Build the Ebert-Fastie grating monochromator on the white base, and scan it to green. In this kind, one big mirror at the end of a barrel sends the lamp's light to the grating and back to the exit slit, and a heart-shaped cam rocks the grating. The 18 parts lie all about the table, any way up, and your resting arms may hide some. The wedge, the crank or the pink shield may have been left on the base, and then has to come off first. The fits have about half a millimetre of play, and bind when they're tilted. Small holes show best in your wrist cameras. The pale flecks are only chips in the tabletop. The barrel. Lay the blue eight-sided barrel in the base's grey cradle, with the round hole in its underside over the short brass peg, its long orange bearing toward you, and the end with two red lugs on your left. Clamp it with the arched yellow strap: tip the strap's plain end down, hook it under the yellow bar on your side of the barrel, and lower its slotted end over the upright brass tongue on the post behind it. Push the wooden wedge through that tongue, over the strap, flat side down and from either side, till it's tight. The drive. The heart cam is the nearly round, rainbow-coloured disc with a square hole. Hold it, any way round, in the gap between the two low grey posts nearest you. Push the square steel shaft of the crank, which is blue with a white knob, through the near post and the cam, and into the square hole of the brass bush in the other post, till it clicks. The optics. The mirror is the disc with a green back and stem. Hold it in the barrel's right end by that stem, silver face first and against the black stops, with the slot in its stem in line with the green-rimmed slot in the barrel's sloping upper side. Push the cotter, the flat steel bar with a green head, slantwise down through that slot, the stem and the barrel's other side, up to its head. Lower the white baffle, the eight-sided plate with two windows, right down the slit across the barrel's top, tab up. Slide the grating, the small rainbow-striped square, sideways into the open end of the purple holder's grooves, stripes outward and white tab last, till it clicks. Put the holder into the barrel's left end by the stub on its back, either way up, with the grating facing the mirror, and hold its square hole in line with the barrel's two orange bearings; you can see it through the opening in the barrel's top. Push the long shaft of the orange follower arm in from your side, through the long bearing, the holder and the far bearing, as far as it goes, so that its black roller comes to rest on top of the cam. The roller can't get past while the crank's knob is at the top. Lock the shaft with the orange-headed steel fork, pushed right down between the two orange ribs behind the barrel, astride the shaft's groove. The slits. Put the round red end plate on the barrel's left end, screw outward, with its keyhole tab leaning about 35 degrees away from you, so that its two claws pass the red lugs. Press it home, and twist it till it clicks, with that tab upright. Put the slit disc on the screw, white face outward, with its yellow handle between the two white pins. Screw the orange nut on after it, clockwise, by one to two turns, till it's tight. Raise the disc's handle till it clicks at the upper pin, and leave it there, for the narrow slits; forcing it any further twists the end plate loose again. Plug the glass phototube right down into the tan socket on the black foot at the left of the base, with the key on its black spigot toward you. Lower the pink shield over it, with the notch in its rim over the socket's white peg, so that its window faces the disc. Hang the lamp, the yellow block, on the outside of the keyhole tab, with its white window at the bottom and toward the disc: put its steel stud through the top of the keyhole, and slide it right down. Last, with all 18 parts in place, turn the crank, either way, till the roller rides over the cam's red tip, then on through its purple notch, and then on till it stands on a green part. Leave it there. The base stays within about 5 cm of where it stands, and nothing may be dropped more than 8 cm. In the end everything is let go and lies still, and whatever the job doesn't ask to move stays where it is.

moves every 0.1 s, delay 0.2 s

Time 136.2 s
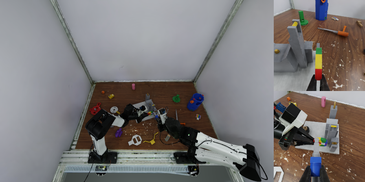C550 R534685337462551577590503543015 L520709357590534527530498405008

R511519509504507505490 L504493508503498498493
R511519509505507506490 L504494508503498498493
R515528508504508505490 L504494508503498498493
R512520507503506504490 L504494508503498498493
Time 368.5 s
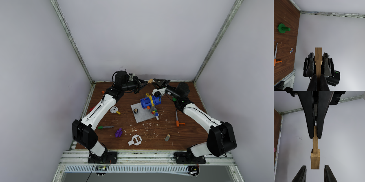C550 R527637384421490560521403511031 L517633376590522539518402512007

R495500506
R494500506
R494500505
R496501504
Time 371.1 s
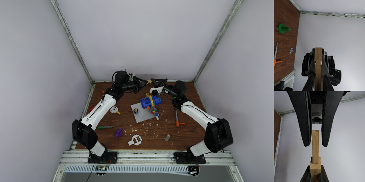C550 R524637387421490560520403511013 L517633376590522539518402512017

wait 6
R501500496492499502490 L491498496
R500501492485498504490 L482496493
R497506491478498505490 L474494488
R493509489475498506490 L468492484
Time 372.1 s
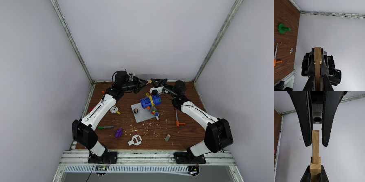C550 R523638387420492560521403514013 L517633376590522538518402513016

R492510488475499506490 L461491482504499503500
R493511489476500506490 L457494482507499505500
R496509491480501505490 L461499485507498507500
R495509490479501505490 L460506487509497510500
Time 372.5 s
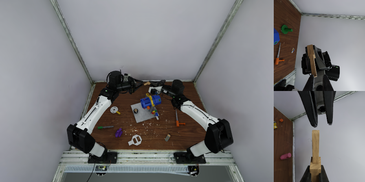C550 R520642385419502559524410536013 L507631374589522541519402511016

R494510489478502505490 L460510487512496513500
R495506490483501504490 L468511489509497511500
R495510490481502504490 L467511488511496513500
R495513490479503504490 L465512488512496516500
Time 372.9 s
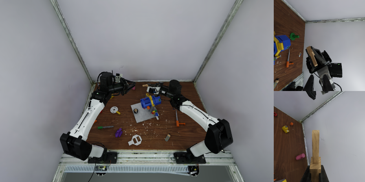C550 R517647383420512559527420554013 L495632372584525548527404503016

R493517488475503504490 L457516487514494519500
R492520487473504504490 L455517487514493521500
R492523487472505504490 L457520484514494522500
R493527486471505503490 L459522484513495523500
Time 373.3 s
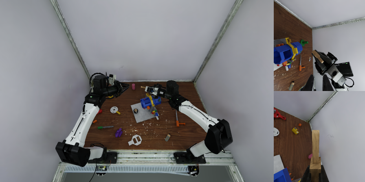C550 R515651380421522557531433568013 L484634369578531555540409493016

R493530486471506502490 L460524483512495525500
R494531486470507501490 L461525482511495525500
R495532484471508500490 L462526480510496526500
R496532483471509500490 L462527479509497526500
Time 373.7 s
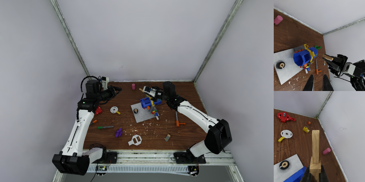C550 R512658376423534554536453581013 L472639365567538564559421485016

R498532482471509499490 L463528478507498527500
R498532481471510499490 L465530476506498527500
R499532480472511498490 L467532475505499528500
R500532478472511498490 L468533473504500528500
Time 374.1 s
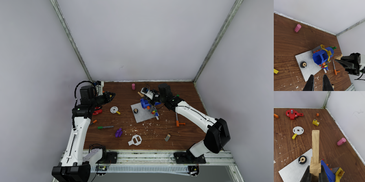C550 R509666370427548549542475587013 L460645360554545571577439480016

R502531478472512497490 L468533473503501528500
R503530478473513496490 L469534473501501528500
R505530476474514495490 L472537473500502528500
R506530474474514495490 L474538472499503528500
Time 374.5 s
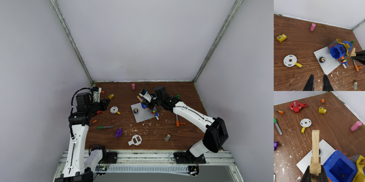C550 R509675364434562542551496586013 L451653353540554574590463478016

R508530474475515494490 L476543475497504527500
R509529475476515493490 L478546478497504526500
R508522481482512494490 L484537484497503519500
R509522480482513494490 L490523490498502512500
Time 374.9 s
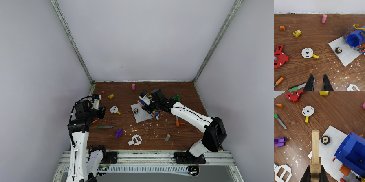C550 R509682357442574534562512578013 L443664346527562574596487476016

R511522478481514493490 L493508495499501507500
R513525474480516491490 L496505497499500504500
R515527471479517489490 L497505497
R518527470479518488490 L497505497
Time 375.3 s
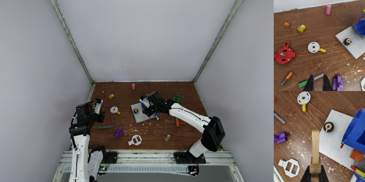C550 R511688351451583528572520567013 L441670343521565573596499473016

R520527470480519487490 L498504497
R523526470481520486490 L498504497
R524526469482520486490 L499504497
R527527469483521484490 L499504497
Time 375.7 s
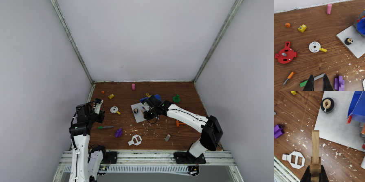C550 R514695343464591518583523551013 L440670343520566573596501473016

R530528468484521483490 L499504497
R534532466485522481490 L498504497
R537535465485522480490 L499504497
R536539469487519481490 L499504497
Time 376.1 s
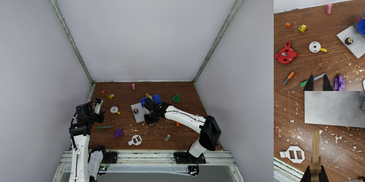C550 R518700335478597511593518532013 L440670343520566573596501473016

R533538475490516483490 L499504497
R529535479492513486490 L499504497
R524529483494510489490 L499504497
R518521488496507492490 L499504497
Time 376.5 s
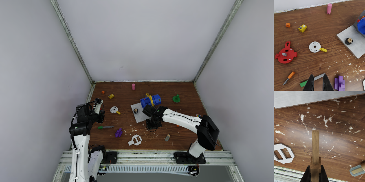C550 R525709328493600504599506514013 L440670343520566573596501473016

R514519491497505494490 L499504497
R511518493498503495490 L499504497
R511519493497502495490 L499504497
R511519493497501495490 L499504497
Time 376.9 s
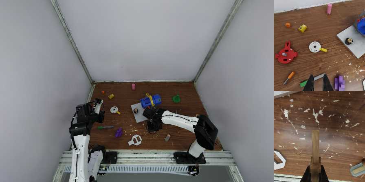C550 R527714326498600502600502508013 L440670343520566573596501473016

R511518493497501496490 L499504497
R511517492498500496490 L499503497
R511517493497500496490 L499502498
R511515493497500496490
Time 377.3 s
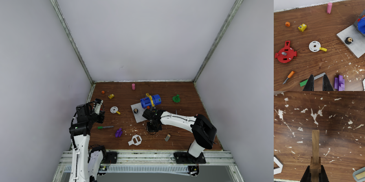C550 R527718326498600502600502507013 L440670343520566572596501473016

R511512493497501496490
R512510492497501496490
R513508492497500496490
R513508492497500495490
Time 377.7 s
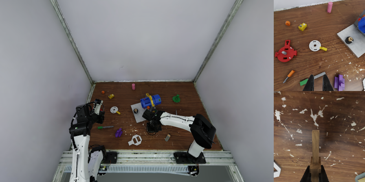C550 R527720326498600503600502507013 L440671342519567572596501473016

R513508491497500495490
R513507492497500495490
R513507492497500495490
R513507491497500495490
R513507491497500495490
R513507491497500495490
R513507492497500495490
R513507492496500495490
R512506492497500496490
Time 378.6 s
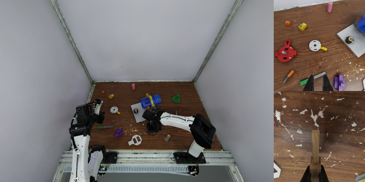C550 R527720326498600503600502507013 L440671342519567572596501473016

R511505493497500496490
R511505493497500496490
R510505494497500496490
R510505494497500496490
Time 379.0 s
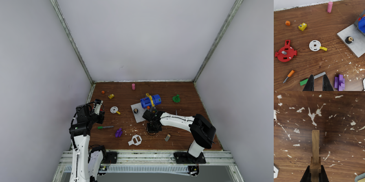C550 R528721326499600503600501507013 L440671342519567572596501473016

R510505494497500496490
R510504494497500497490
R510504494497501497490
R509504494497500497490
R508503495498500497490
R508503495498500497490
R508503495498501497490
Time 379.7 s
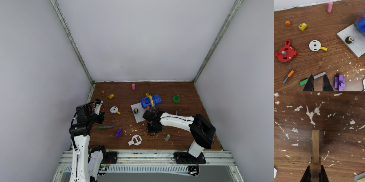C550 R528721326500600502600500507013 L440671342519567572596501473016

R508503495498500497490
R508503495498500497490
R507503495498500497490
R507503495498500498490
R507503496498500498490
R507503496498500498490
R507503496498500498490
R507503496498500498490
R507503496498501498490
R507503496498501498490
R507503496498500498490
R507503496498500498490
R506503496
R506502496498500498490
R506502496
R506502496
R506502496
R506502496498500498490
R506502497
R505502497
R504501498
R502501499
hold
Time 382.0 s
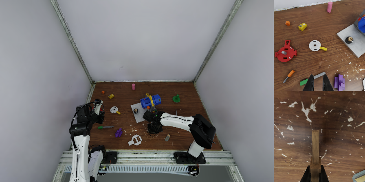C550 R529721325501600501600499507013 L440671342520567572596501473016

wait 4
R501504499
R501507499
R500509499
R498510501
R496508502
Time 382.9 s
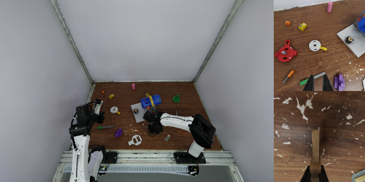C550 R531723324503600500600497507013 L440671342520567572596501473016

R495507503501500501490
R495507503
R495507503
R496505503
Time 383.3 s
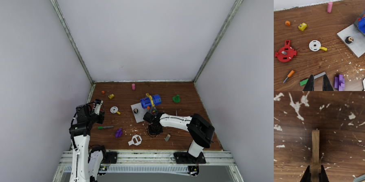C550 R531725323504600499600497507013 L440671342520567572596501473016

R496502503
R496502503
R496502503
R496502503
R497502502
R497502502
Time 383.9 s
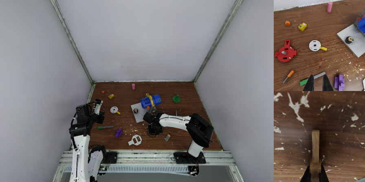C550 R531726324503600499600497507013 L440671342520567572596501473016

R497502502
R498502502
R498502501
R498502501
R498502501
R498502501
R498502501
R499502501
R499502501
R499502501
R499502501
R499501500500500500514
R500500500500500500514
R501498499500500500512
